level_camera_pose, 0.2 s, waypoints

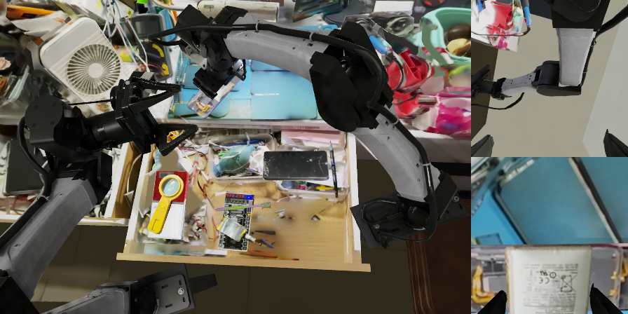R -135 664 432, -24 95 19, 64 1 77, 68. L -146 433 234, 98 -1 21, -6 -97 24, 91. Camera 702, -12 94 32, 99 13 0
R466666358476595519564501577068 L464608309598499521494403524091

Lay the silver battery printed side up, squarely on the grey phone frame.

R467669358477596519564501577027 L464614308598501521494405532092
